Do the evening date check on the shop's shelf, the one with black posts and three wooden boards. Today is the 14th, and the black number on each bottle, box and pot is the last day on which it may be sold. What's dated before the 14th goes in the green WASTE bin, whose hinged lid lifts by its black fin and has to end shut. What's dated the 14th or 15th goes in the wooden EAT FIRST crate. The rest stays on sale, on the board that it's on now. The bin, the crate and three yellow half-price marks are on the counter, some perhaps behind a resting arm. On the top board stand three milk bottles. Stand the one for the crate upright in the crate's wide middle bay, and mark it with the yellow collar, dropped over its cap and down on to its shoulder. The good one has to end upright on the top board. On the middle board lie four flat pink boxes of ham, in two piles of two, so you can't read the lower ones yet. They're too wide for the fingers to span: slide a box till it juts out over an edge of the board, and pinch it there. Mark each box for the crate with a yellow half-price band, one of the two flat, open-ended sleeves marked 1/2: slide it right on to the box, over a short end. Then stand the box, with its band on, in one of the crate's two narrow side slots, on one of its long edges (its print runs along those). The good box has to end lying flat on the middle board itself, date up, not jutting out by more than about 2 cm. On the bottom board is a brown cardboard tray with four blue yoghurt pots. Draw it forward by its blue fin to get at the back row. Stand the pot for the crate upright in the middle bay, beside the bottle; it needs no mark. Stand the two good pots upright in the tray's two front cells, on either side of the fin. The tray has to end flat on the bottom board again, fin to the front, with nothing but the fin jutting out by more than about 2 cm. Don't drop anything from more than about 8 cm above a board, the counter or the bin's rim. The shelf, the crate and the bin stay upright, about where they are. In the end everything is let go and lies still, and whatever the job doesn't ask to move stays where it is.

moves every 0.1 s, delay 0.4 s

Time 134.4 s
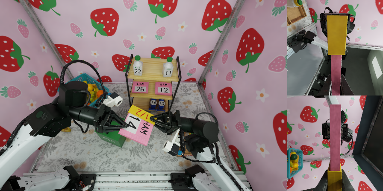C550 R506600303403476502524403494017 L487595293594524477523403494012

L500503507
L501503508
L501503507
L501502508
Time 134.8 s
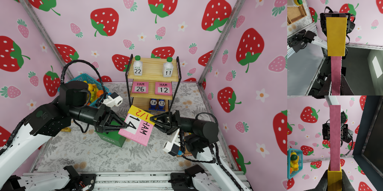C550 R505600303403476501524403494017 L487595293594524476523403494012

L502502509
L502502509
L501502506
L500502503
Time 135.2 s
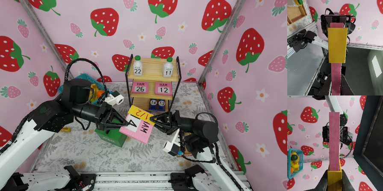C550 R505600303403476501524403494017 L487596295594524475524403495012

L499501502
L499501501
L500501501
hold
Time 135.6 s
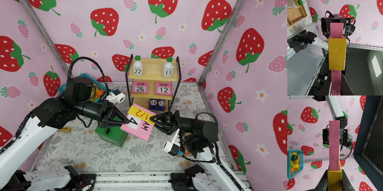C550 R505600303403476501524403494017 L488596297594524474524403495012

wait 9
L499501501499499500523
L499501501499499500523
L500501500499500500518
L499500498
L499499498
L499499497
L499499498
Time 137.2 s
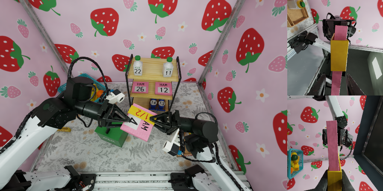C550 R505600303403476501524403494017 L488596298594525476525403496033

L499499498
L485502495499504500500
L471504493497506502500
L460504495502504504500
L458500495509503505500
L467509500514500508500
L477517505518498511500
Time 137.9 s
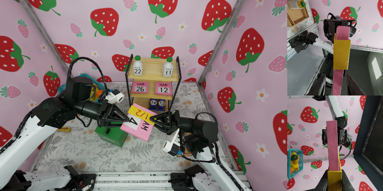C550 R505600303403476501524403494017 L485598299593526476526404498033

R503504507495505500490 L485526507520495514500
R505507515489509500490 L488528511523492516500
R509513523484515499490 L489529511524490516500
R512520530480519498490 L490526513527489515500
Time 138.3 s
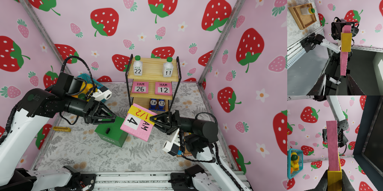C550 R505600303403476501524403494017 L474599302592533481532406489033

R516525534478522498490 L491523517528488514500
R519529534478524497490 L491521522529486514500
R522531533480524497490 L491520527528485513500
R525531531481525496490 L490519529528484512500
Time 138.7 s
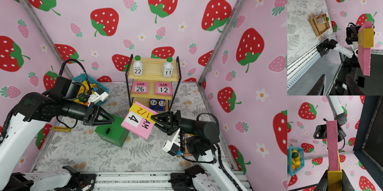C550 R507600306404475513525403499017 L471608304587549495547415476033

R527531530482525496490 L488518531527484512500
R529530527483524495490 L487517531527484512500
R531530525483524495490 L486516529528484513500
R533528522484523495490 L484517528528484514500
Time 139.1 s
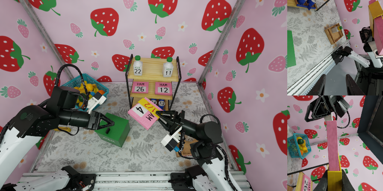C550 R514605314410480540525404509017 L468617307579559516561429464033

R534524517485522496490 L481517525528485515500
R534521514486522497490 L478516523527484516500
R534517510487521497490 L476517518527484516500
R535513508488521498490 L474516514527484516500
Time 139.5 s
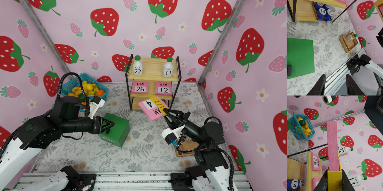C550 R523613322424492564526405518017 L465627311567564537574446459033

R536511506488521499490 L471515511528484514500
R536511504487520499490 L470513510529484513500
R535511502487519501490 L471512508529484510500
R534511500487519502490 L472511508528485508500
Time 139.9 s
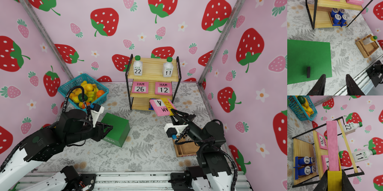C550 R535622327443506582528408526017 L459638312552566554585468458033

R532512498486518504490 L478514508523488506500
R531512496486518505490 L483517507519491504500
R531510495486519507490 L490507508514493502500
R529512495486518508490 L494496508511495500500
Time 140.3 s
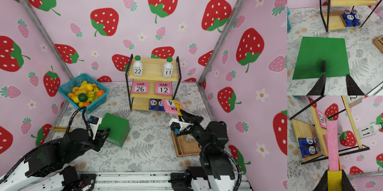C550 R547628329465520591534412532017 L452649310539558571591489459033

R528514494486518509490 L497484509509495498500
R528515493486519510490 L497485507507496498500
R526514491487519510490 L497488506506496498500
R525513490487519511490 L497489505506496499500
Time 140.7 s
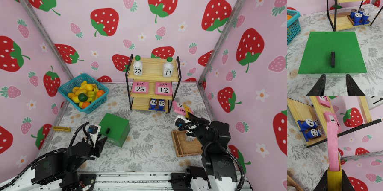C550 R558634328485534593544418537017 L448656310534552578592498462033

R524513488488519511490 L497490504505497499500
R523513487488520511490 L498493503503498499500
R521513485489520511490 L498496502
R520513485489520511490 L499498501
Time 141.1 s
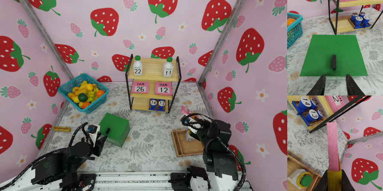C550 R567641326500547588556427539017 L448655311533549580593498463033

R520514483489521511490
R519514483489521512490
R518514482490521511490
R517513482491520511490
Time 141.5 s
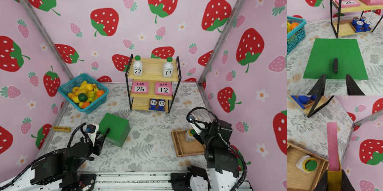C550 R576648321517562576571438534017 L448653312532546583594499465033

R513513484493518510490
R510511487494516509490
R507509490496513508490
R503505494498508506490
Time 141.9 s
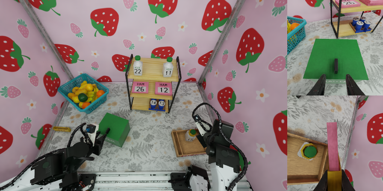C550 R584655315528574562582448525017 L448653312532546583594498465033

R501505496499506505490
R498506498500504505490
R498508498500504505490
R498511497499503506490
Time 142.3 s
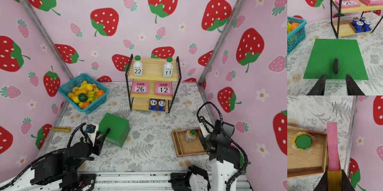C550 R588659310533579551587454515017 L448653312532546583594498465033

R498512497499503506490
R498512498499503506490
R497511499499502505490
R497508500500501505490
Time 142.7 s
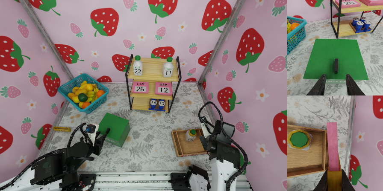C550 R588660309535580549588454512017 L448653312532546583594498465033

R497506501501501505490
R496504502501500504490
R495504503501500504490
R495503503501500504490
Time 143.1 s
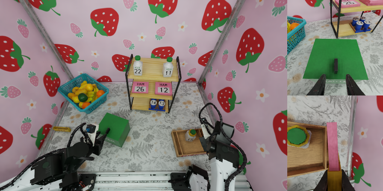C550 R589662308535581546589456511017 L448653312532546583593498464033

R496503503501500504490
R495503503501499504490
R496503502501499503490
R496501502501499503490
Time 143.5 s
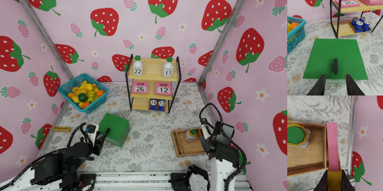C550 R590662308536581546589456509017 L448653311532546582593498464033

R498500502
R499499502
hold
R501498501
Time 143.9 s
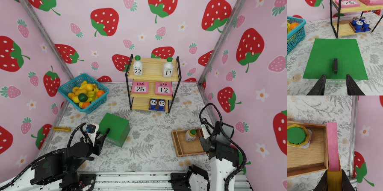C550 R589664308534582546590458509017 L448653311532546582593498464033

R501498500
R501498500
R501498500
R501498500
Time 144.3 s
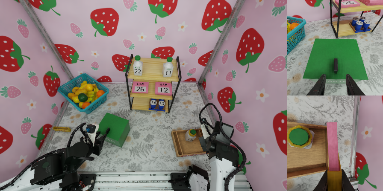C550 R588664308532583546591460510017 L448653311532546582593498464033

R501498501
R501498501
R501498501
R501498501
R500498501
R500498501
hold
R501498501
R501501501501499499490
R501504502
R501508501
R500512499
R499513498
R498514497
R498513497
R497513496499500500490
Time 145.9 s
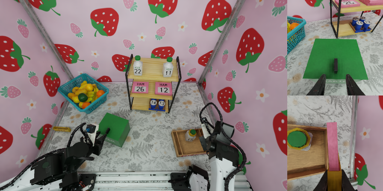C550 R589664309533582547591459508017 L448653311532546582593498464033

R496513495
R495511496
R494510496
R493510497498500501490
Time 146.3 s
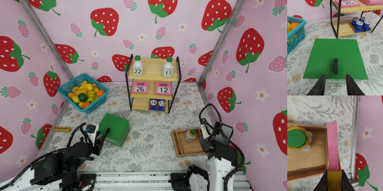C550 R589666309533582547591459509017 L448653311532546582593498464033

R493511497498499502490
R495514499497497506490
R496516500497495510490
R496515500497495509490
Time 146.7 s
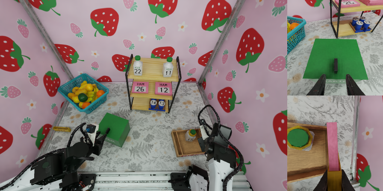C550 R588666309533581548590458509017 L448653311532546582593498464033

R496512501498494510490
R496510501498493511490
R496509501498494513490
R496507502498494513490
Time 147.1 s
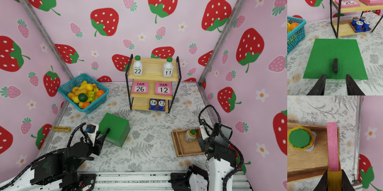C550 R588668309529583547592463509017 L448653311532546582593498464033

R495504501499495511490
R496504500499496511490
R496504498498496511490
R496504498498497510490
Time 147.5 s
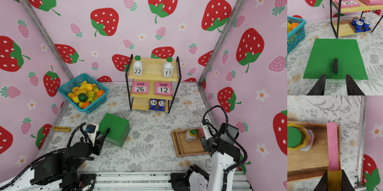C550 R591670309521587545595472510017 L448653311532546582593498464033

R497504498498497509490
R497505498497497508490
R499505498497498509490
R500505498496498508490
